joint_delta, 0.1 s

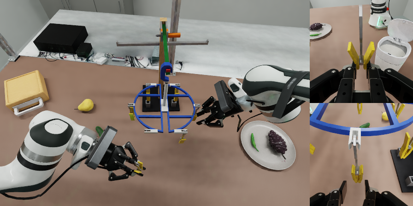R joints 10 18 14 -115 55 129 -114, 523 -148 211, -12 70 -71, 99 17 0, 37. L joints -41 -5 -3 -147 -98 128 138, 271 54 249, -20 -89 -41, -98 22 -1, 18. Camera 147 -15 839, 56 9 -82, 15 -99 0

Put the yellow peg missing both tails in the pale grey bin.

R515511508514505521521499 L472567468560557466496482
